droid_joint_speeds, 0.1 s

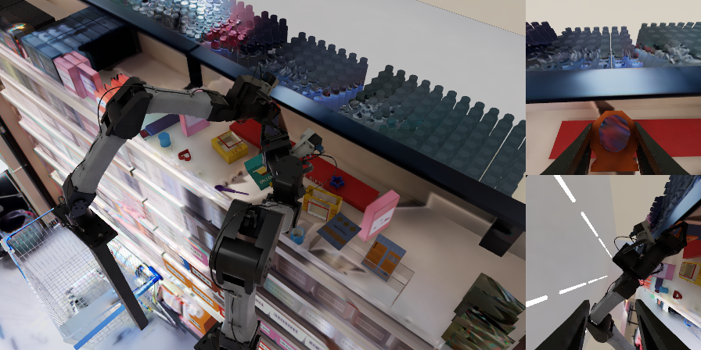R joints 19 98 49 64 -39 92, 398 -49 317, 50 84 20, 21 10 -97, 62. L joints -22 132 104 -4 -18 -11, 614 110 166, 87 -2 -49, -2 -100 0, 52. Camera -190 -532 1023, 50 42 -75, 64 -77 0

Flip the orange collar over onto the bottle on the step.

[0.00, 0.00, 0.00, 0.00, 0.00, 0.00, 0.33, -0.02, 0.04, 0.03, 0.00, -0.05, 0.02, 0.83]
